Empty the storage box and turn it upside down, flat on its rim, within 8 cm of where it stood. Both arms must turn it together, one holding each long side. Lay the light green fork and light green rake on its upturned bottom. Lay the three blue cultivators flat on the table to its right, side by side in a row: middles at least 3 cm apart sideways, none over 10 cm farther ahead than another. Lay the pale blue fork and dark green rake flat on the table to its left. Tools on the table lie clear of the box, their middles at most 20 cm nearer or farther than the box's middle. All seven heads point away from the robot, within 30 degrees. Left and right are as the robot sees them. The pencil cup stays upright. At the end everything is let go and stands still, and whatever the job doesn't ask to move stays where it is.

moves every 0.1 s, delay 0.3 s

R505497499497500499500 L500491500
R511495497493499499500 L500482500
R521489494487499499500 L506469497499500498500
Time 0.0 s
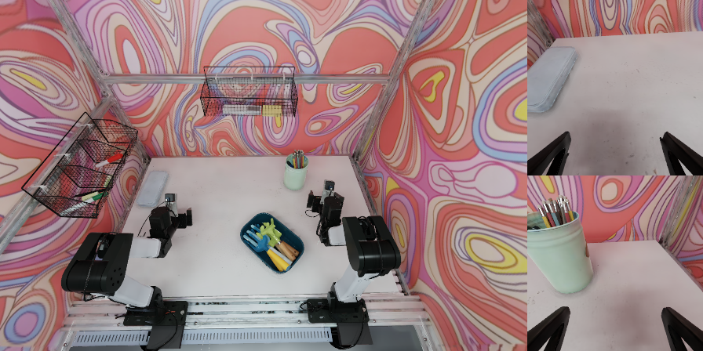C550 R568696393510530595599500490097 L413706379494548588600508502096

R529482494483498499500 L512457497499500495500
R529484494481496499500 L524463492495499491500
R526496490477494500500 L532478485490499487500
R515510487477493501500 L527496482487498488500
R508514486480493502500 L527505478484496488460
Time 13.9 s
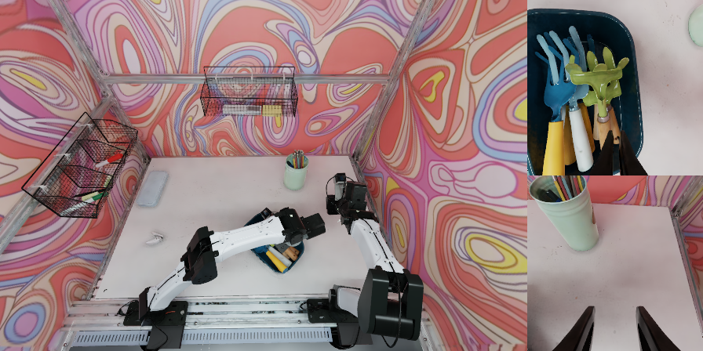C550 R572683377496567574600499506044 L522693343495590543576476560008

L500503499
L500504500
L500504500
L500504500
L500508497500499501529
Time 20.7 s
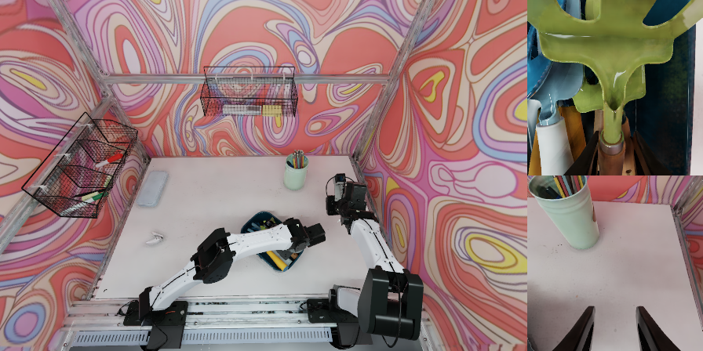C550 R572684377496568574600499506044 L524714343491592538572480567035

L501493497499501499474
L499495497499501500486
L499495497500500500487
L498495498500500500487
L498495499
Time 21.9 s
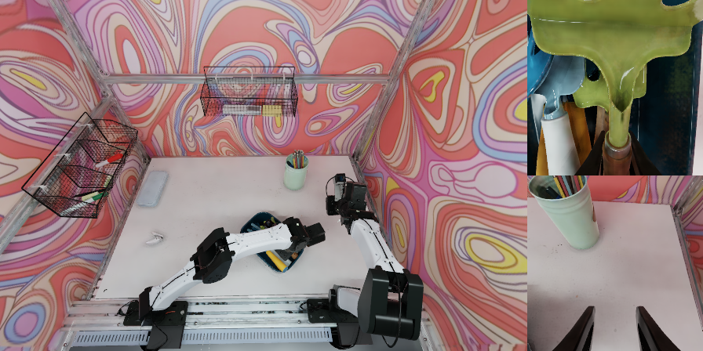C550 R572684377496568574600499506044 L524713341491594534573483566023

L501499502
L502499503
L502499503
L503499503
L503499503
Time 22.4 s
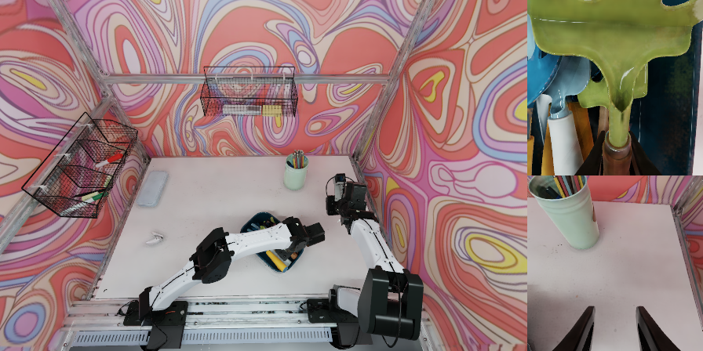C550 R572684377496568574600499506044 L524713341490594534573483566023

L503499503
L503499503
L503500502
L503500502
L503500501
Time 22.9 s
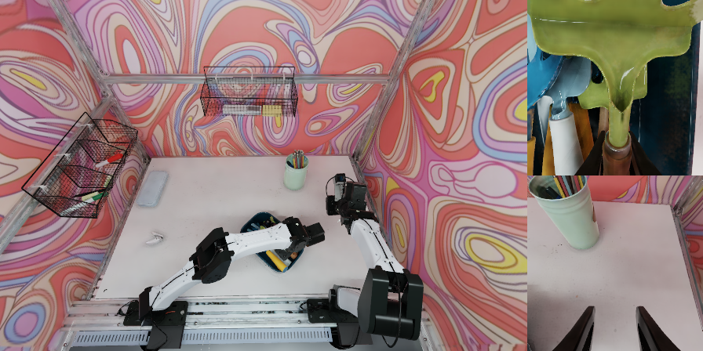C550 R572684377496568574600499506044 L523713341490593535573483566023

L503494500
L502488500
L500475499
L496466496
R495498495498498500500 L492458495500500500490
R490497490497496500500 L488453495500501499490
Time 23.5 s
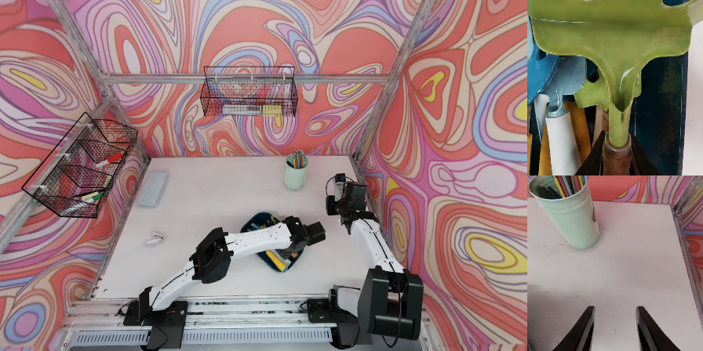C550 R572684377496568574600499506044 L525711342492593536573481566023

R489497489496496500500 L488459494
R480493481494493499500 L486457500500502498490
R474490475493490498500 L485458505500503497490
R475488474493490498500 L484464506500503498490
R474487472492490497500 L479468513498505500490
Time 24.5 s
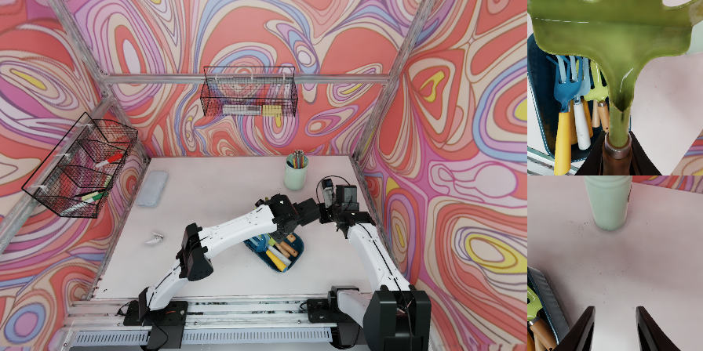C550 R559683366486576563597499523044 L518683347500592539573473563023

R477494464491491492500 L474495522491513503490
R479495465492491491500 L474497523491514502490
R481494467492493491500 L476499521491514502490
R481495466493493491500 L475503522491514501490
R481495466494493490500 L475506523491515501490
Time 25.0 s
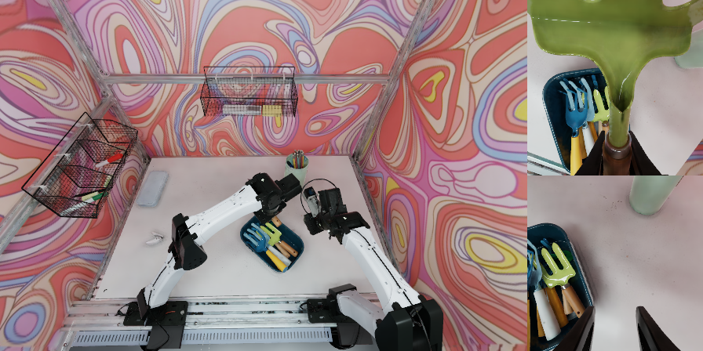C550 R546683353480584551591496542044 L507678359500594534578479559023

R483496468495494490500 L479508521491515501490
R485497470496495490500 L479514522491515500490
R487497473497496490500 L480520522490515500490
R488499476497496490500 L483525521490514500490
R492498481498498491500 L484533522490513500490
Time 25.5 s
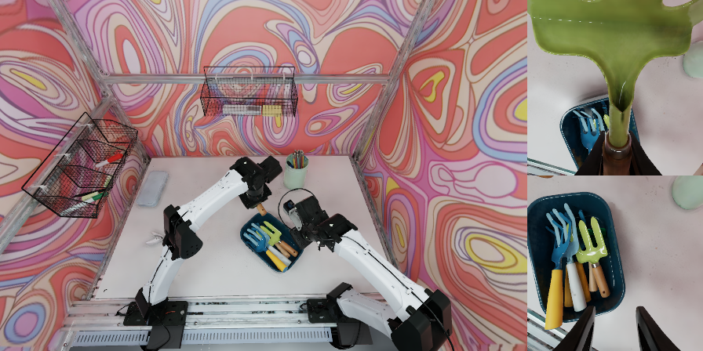C550 R533683340481590540580491559044 L495679371500597526585486551023

R496497486499500492500 L485540522490514500490
R498496489500501493500 L488543521491513500490
R502494494501502495500 L488547521492513499490
R505493498501503497500 L490549522493512498490
R507492501501504498500 L492548521494511497490
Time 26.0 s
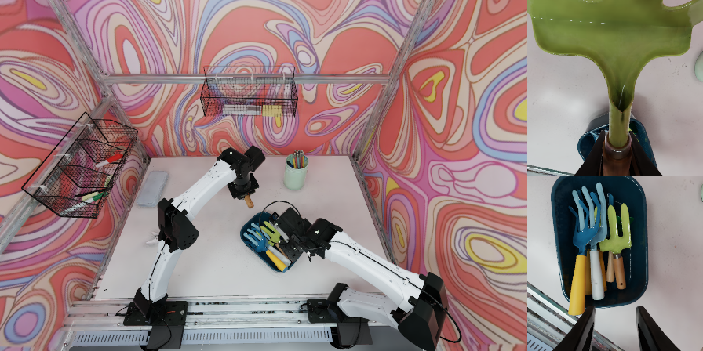C550 R526685331485593534572486568044 L484683380502598519590490542023

R506492501501503498500 L495546520495510496490
R506492501501503498500 L497543516496509496490
R506492501501503498500 L500539513496508496490
R505494501501502498500 L502536511496507496490
R504497500 L502533509496506496490
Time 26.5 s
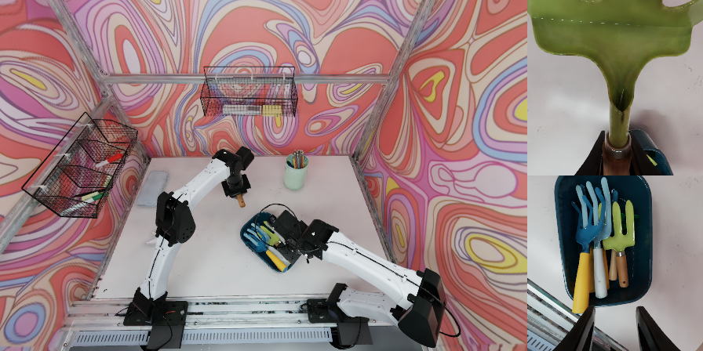C550 R525686330487593534572485568044 L477695388503599514594492534023

R503500500 L502529505496504497490
L502527503496504498490
L502527503496503498490
L502528503496503498490
L500530503495503498490
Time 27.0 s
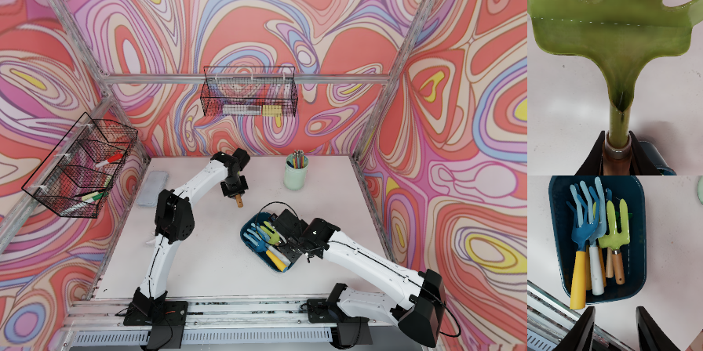C550 R527684330490593535573483567044 L476700391506599513595490530023

L500531503495503498490
L500529502495503498490
L501526500495502498490
L503523499495502498490
L503521499496502498490
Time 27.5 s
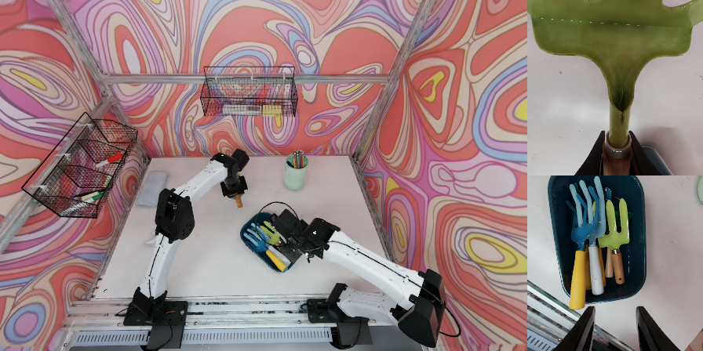C550 R527684330490593535573483566044 L475703393507599514595490528023

L503521498496502498490
L503521498496502498490
L502518499496501499490
L502512500497501499490
L501504500
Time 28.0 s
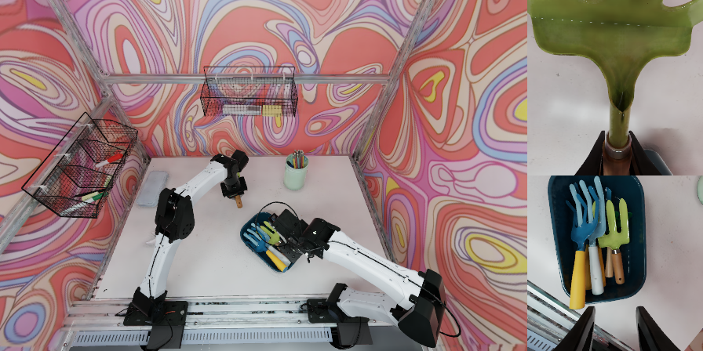C550 R527684330490593535573483566044 L475705393508599513596489527023

L501497501
L501494502
L500494501
L500494501
L500494501
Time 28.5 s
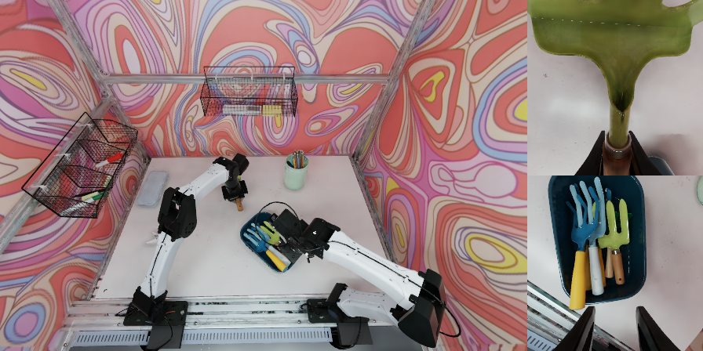C550 R527684330490593535573483566044 L475711392509599508596490526023

L500494501
L500494501
L500495501
L500495502
R494502499498501498484 L500495501
R488505498495502496484 L500495501
R477509496490503492491 L500496501
R471513494486505488500 L500496501
R468517492484506486500 L500496501
R469519490482507485500 L500496501
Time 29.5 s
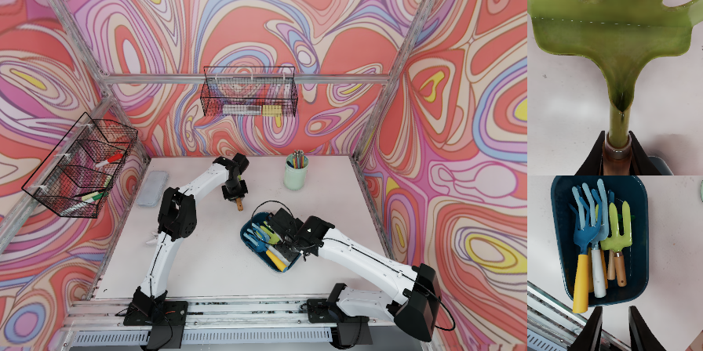C550 R524685331492594533572483567028 L475710393509599509596489526023

R480522488484507487500 L500501501
R489524488486507489500 L500506501
R502527488490505492500 L500513501
R507528490493503494500 L499521499
R509528492496502496500 L498527498
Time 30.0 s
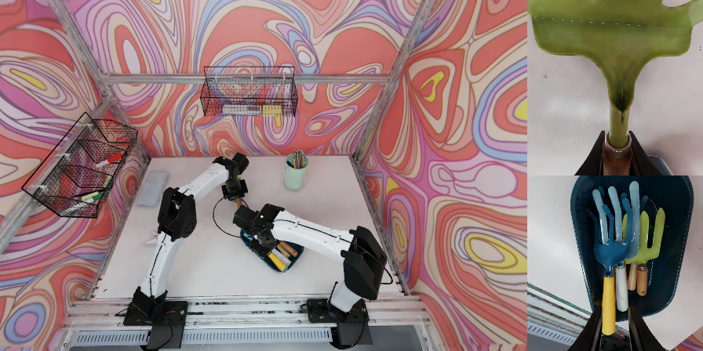C550 R508692332507598516573484566028 L476710393509599509596489526023

R510531494497501496500 L498528498
R510530495497501497500 L499523499
R509528497497501497500 L499521500
R508522497498501498500 L498518499
R507518497497501497500 L498516497
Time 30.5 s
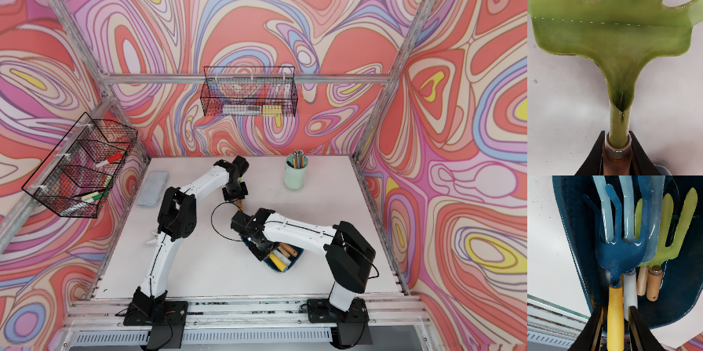C550 R508701331512599511574484565028 L476714393510599510596488526023

R508513495497500497500 L497516496
R508510494497500497500 L497516495497500502490
R510509493497500496500 L497516494497500502490
R511508493497500496500 L497516494497500502490
R511508492496500496500 L497514495497500502515
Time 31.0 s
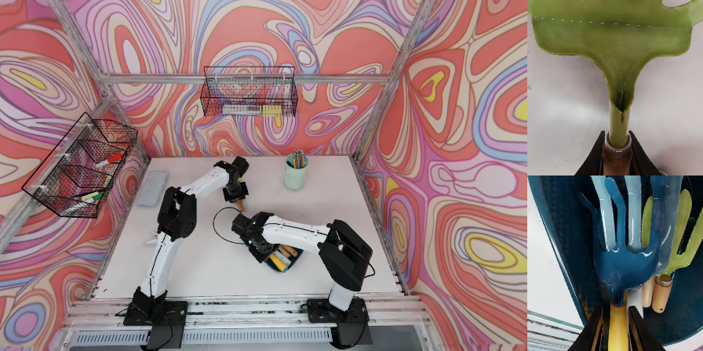C550 R508706331511599512574484565028 L476715394511599512596487526023

R511508492496500496500 L498510497498500501515
R510506493497500496500 L499508499499500501512
R507503495498500497500 L499508498
R505502497498500498500 L498507498
R504501497 L499507498
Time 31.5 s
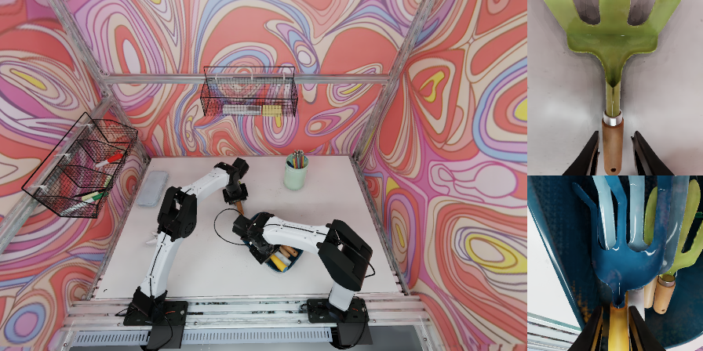C550 R509708331511599511574484565028 L476717394510599511596487526037

R503501498499500499482 L499501498
R502500499499500499482 L499495498
R500500500500500499490 L499485498
R500500500500500499491 L500476499
R501494500500500499491 L500466499
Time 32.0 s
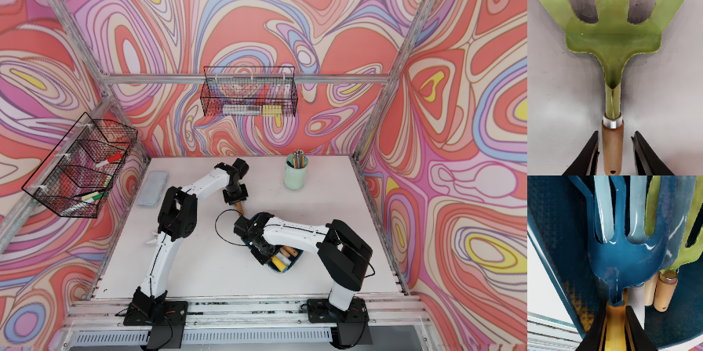C550 R510708330513599509574484565020 L476718393510599510596488526037

R502489501 L500461498
R504476503 L501458493499499500500
R505464506 L502455490
R504453508 L505459483498497500500
R504446509502500502490 L508464478497495500500
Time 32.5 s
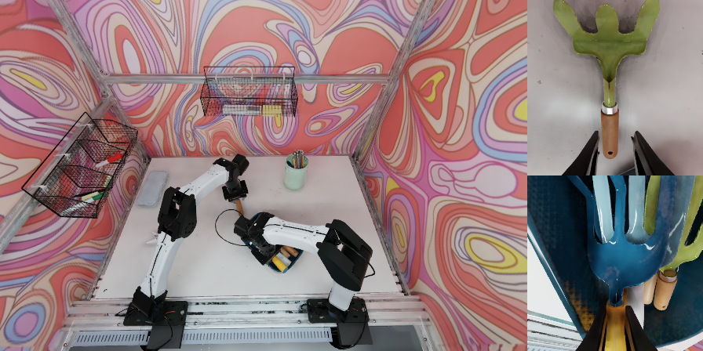C550 R511708329515599508574484565019 L476711394510599511596488526037

R504450507503500503490 L509471477497495500500
R511451507502501503490 L515468473498494499500
R519452506501503503490 L519464470500493498500
R530459510500505504490 L522462466500491497500
R536467511499507506490 L523462463500490497500
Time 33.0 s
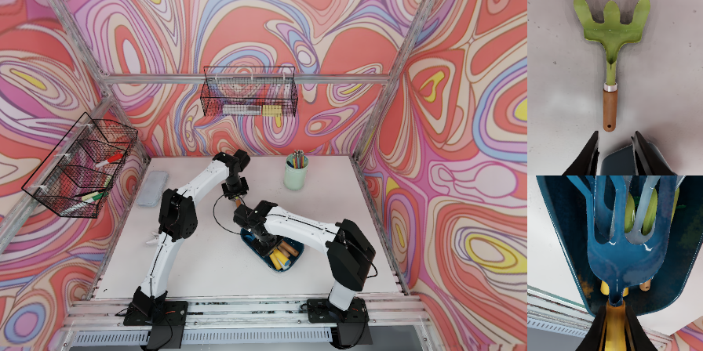C550 R512695332515599507574484565019 L477704390508599507595491530037

R530477508499505505490 L517469469500491498500
R530485508499505506490 L514476470499490498500
R532492509498505506490 L513480470498490499500
R532494509498505507490 L513479471498490499500
R535495512500506507490 L516476470499490498500
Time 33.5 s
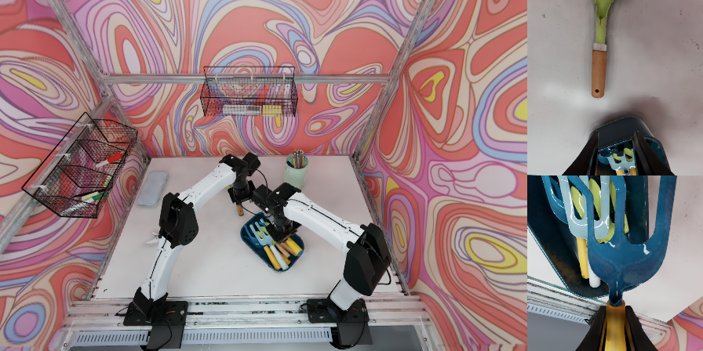C550 R524684337513599503582487556019 L486697380508599506592490538037

R534496512500506508490 L517475467499490498500
R530496511501505508490 L514475468499491499500
R531496515503505509490 L514476468499490499500
R531497516504505509490 L514478468499490499500
R529497516505504509490 L512479469499490499500
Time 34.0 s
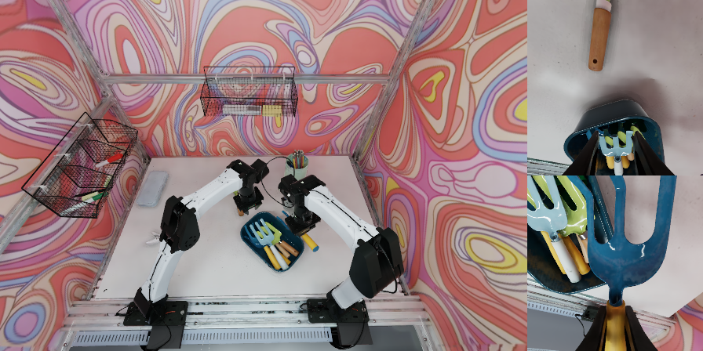C550 R540685341509599495589494545019 L492696370507600503588492547037

R530498518505504509490 L513479468498490499500
R530498519506504509490 L513479467498490500500
R528499518506504508490 L512479469498490500500
R530500520506505508490 L514478468499490499500
R531502521506505508490 L515478468499490499500
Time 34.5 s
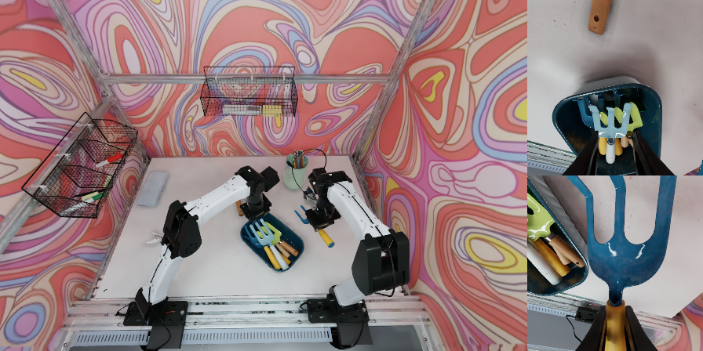C550 R555686346500600492594502533019 L499695360506600501583494555037

R529503522506504508490 L514478471500490499500
R531501525508505507490 L513478471500490499500
R532499527510505506490 L513479471499490499500
R530497528511505506490 L511481473499490500500
R533498529512505505490 L510482475499491500500
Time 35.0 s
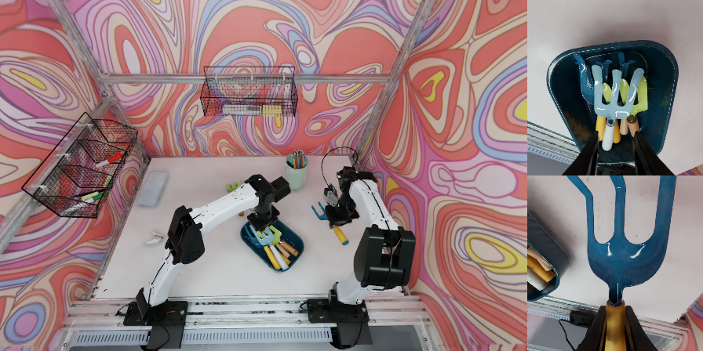C550 R571689350491599493598510519019 L505694350505600499578497563037

R534499530512505505490 L509486475499491500500
R532499529512505505490 L507490477498492501500
R530498528512505504490 L505492480498493502500
R525497526511504503490 L503492484498495502500
R521495524511503502490 L502494486498496502500
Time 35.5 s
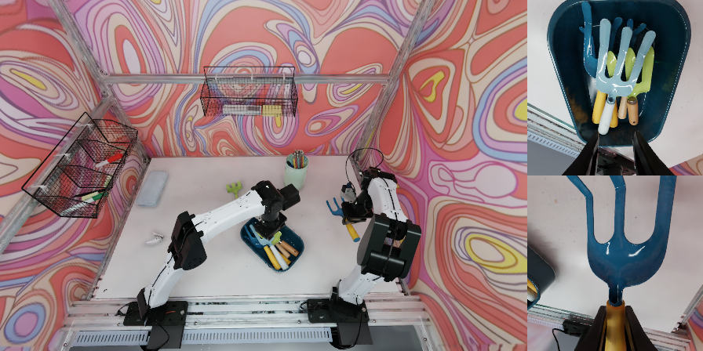C550 R585692356484599498598516508019 L511692342506600499572496570037

R517495522510502501490 L500497487498497503500
R514494520510501501490 L500498488498497503500
R509493518509500500490 L499497490498498502500
R509493517508500500490 L498497492
R509493517508501500490 L497497493
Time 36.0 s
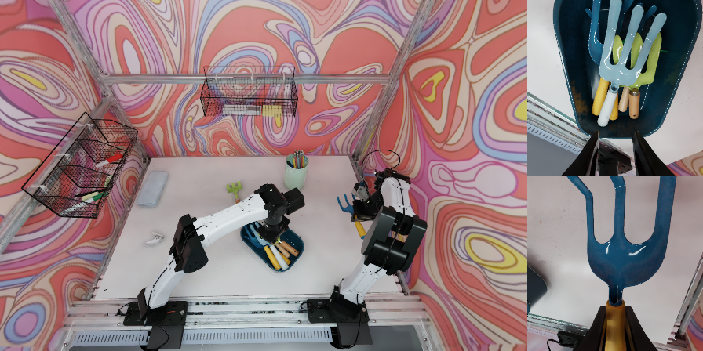C550 R594695360480598504598520502019 L513690338506600499568496573037

R511493517508501500490 L497496493
R511494517508501500490 L497496492
R511494517508501500490 L498497493
R509493517508501500490 L499497495
R506492515508500500490 L500497497
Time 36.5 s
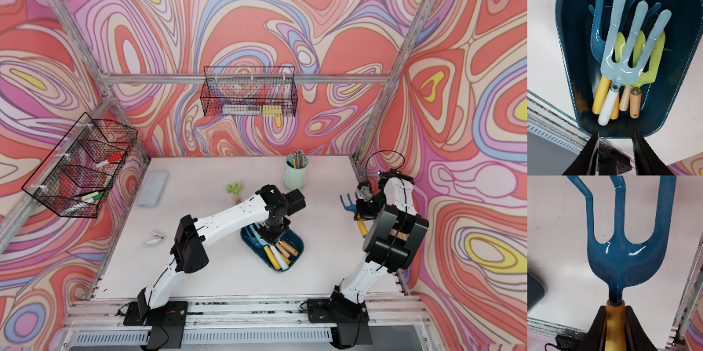C550 R597696361479598506598521500019 L514690337505600499567498574037

R504491514507500499490 L500498499
R503491514507499499490
R503491514507499499490
R503491514507499499490
R503492512506499499490
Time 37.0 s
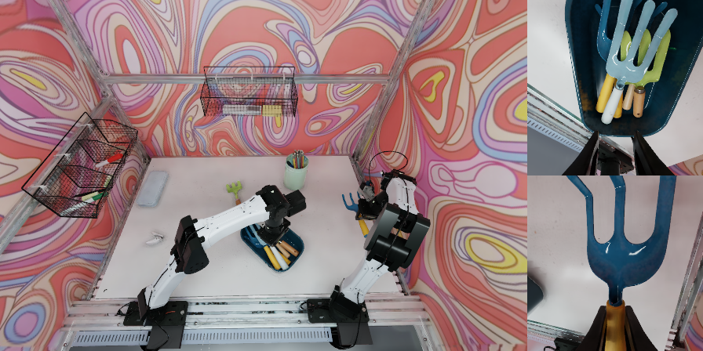C550 R599696362479597508598522498019 L513690336504600498567499574037

R501495507504500500490
R500497503
hold
hold
hold
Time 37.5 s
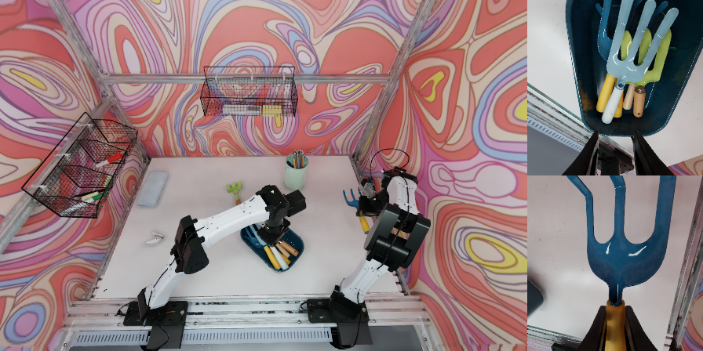C550 R600695365479597513598521500019 L513690336504600498567499574037

hold
R500504500 L501502500502503500494
R501509500 L503504500503505501494
R500519500 L505507500505510503500
R499529498 L507511501507515505500
R498539496 L507516503508517507500
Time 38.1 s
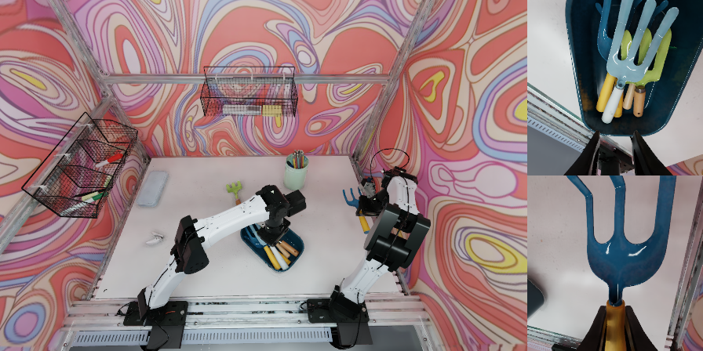C550 R600695366479597514598521500019 L513689336504600498567499574033

R499544498 L505520504508518508500
R501546500 L500524505507515509500
R501546501 L498525506505512509500
R501540501 L496529507503508509500
R501535501 L494534507501505509500
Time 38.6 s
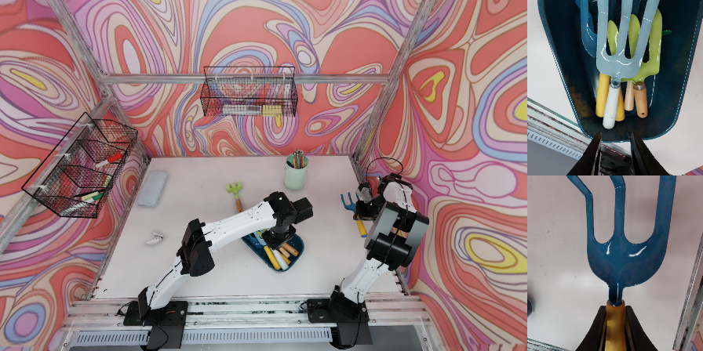C550 R599704366479597514598521500019 L516694334499600503578499562032

R501527500 L494534506499503509500
R500521499 L493532505499502509500
R499515497 L494528505500502507500
R498512495 L495522505501502504500
R497511493 L496516506502501502500
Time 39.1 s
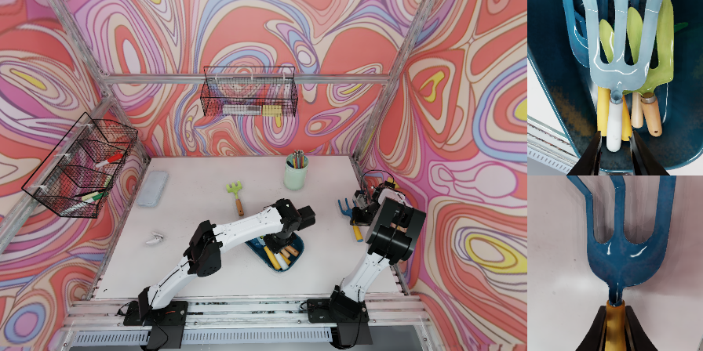C550 R600716367480597515598521500019 L515704334490599502583507556032

R496511492497500501490 L495514506
R496511492497500501490 L497509506
R496510492497500502490 L497505506
R496508493497500501519 L498502506
R498505496498500501519 L497502505
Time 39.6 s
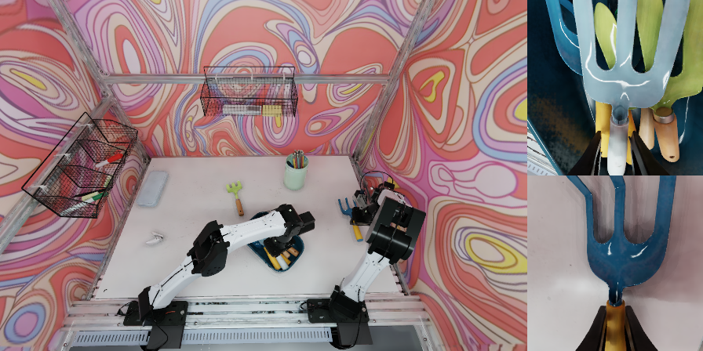C550 R601717368481597516598520501019 L514711334485599501583512555032

R498504496498500500514 L496501505
R500502498 L496501505
R500501498 L496501505
L497499504
R501493499 L497499504
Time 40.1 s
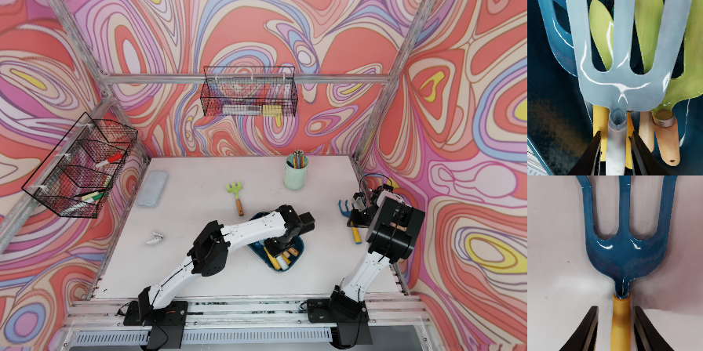C550 R600719366479597515598521500037 L515712334485599501583511555032

R501485499 L498499504
R501470499 L498499504501500501478
R501455500 L498499503501500500478
R503455503 L500500502500500500489
R496451500502498498500 L500500501500500500491
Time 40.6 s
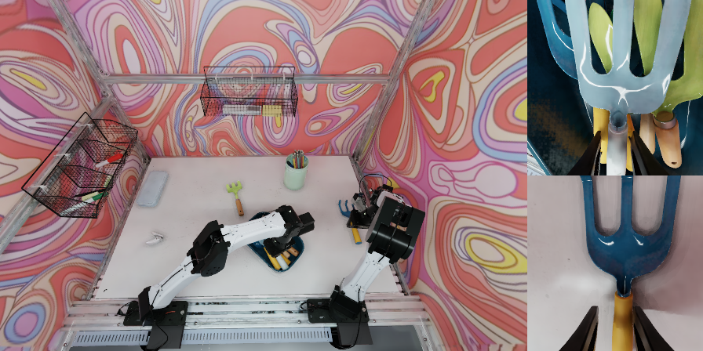C550 R599719365478597513598522500037 L514712335485599502583511554026

R489450495501496498500 L500500501500500500491
R489459494500496498500 L500500500500500500491
R478463493500491497500 L500495501
R469469491500488497500 L501490501500499499490
R469474490500488497500 L501488501
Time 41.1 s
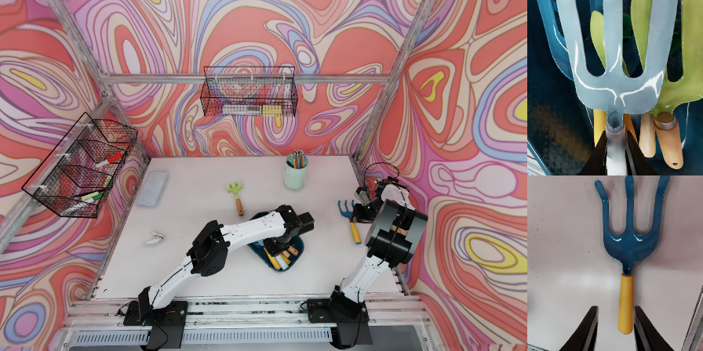C550 R599707365478597512598522501037 L514712335485599503583511554020

R465477488501486497506 L502480500501500497490
R463483484500485497506 L503473497501500496490
R460486483499485497500 L503468496501500495490
R459487483500484496500 L503456496502501492490
R459487484501484496500 L503447496503501490490
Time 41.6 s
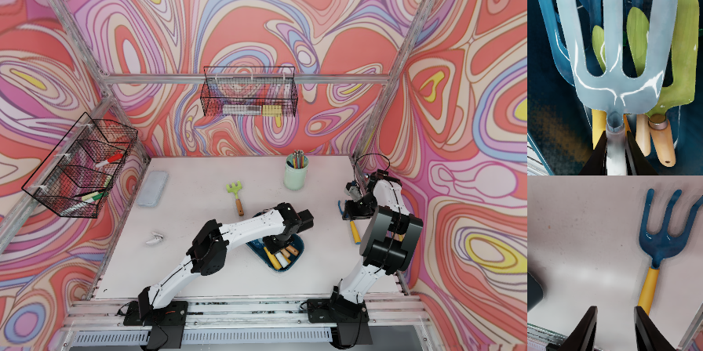C550 R587699363479597509597520515041 L514711337485599504583510555020

R461488484501485496500 L502444496504501489490
R461489485501485496500 L495448497503502491490
R461490485501485496500 L489454498502503492490
R463491485501486496500 L484461498501504494490
R462491485502486496500 L475471500499506497490
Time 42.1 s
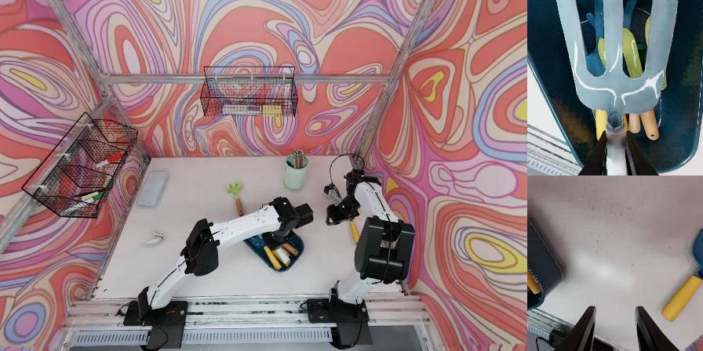C550 R570696358480598503591518536042 L514700338492599509584502555020

R462491485502487496500 L471478501498508498490
R463491486502488497500 L470484502498509499490
R463492487502488497500 L470488504498510498490
R463493486502488497500 L470490504498511497490
R463494486502488497500 L471492504498512497490
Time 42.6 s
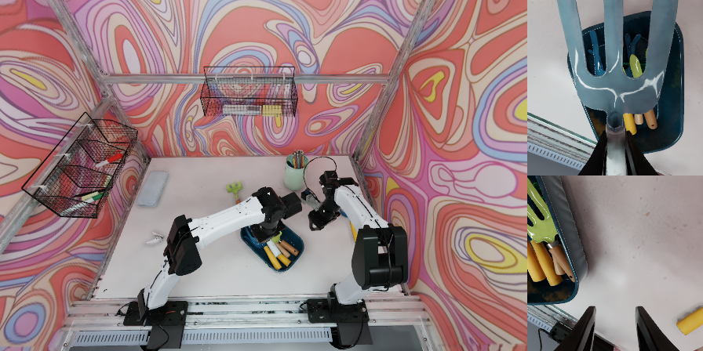C550 R552695353483599499580514558042 L504690340494599510586500551020

R464494487503489497500 L471494505498512497490
R465495489503489497500 L471497506498513496490
R469495492503491498500 L474498505497513496490
R474496496503493498500 L473500505497513496490
R478496500504495499500 L474500506497513495490
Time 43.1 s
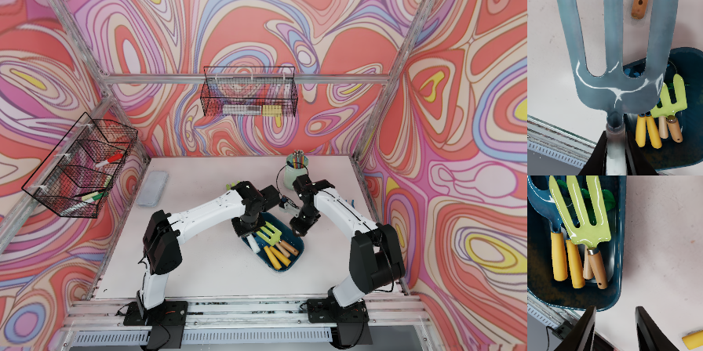C550 R536695347486599496567512574042 L487690344491599507590506543020

R481495503505496499500 L475501504497513495490
R487493506505498500500 L475502505497513495490
R492492508504500501500 L475504506497513494490
R496492509504502501500 L477505506497512494490
R496492508504502501500 L476506507498513494490
